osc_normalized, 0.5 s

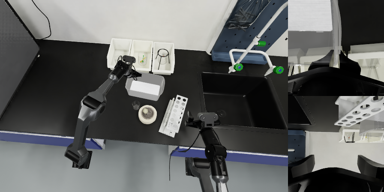R 229 -290 211, 92 9 -38, -9 100 0, 84. L 532 99 105, 54 -10 -83, 16 99 -1, 7. Camera -98 -20 922, 50 2 -87, 6 -100 2

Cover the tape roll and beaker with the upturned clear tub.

[0.000, 0.002, -0.001, -0.003, 0.000, 0.002, -1.00, -0.038, -0.072, 0.170, -0.116, -0.444, -0.160, 1.00]
